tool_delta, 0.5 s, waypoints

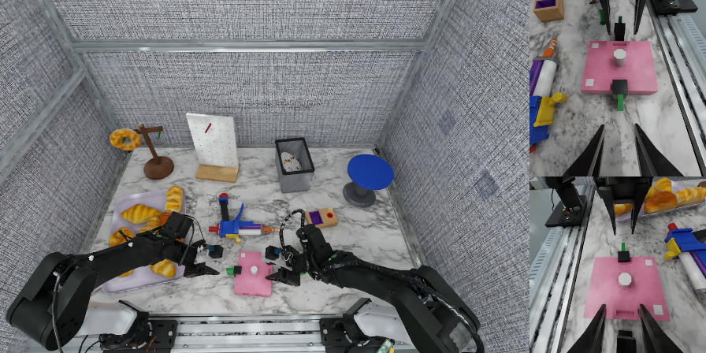R 15 809 287, -82 58 4, 7 2 100, 42. L -149 822 302, 71 71 -4, -6 0 -100, 36. Camera 878, 0 78 63, 100 0 0

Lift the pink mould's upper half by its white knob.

R511505508498507498501 L502501500499502500501
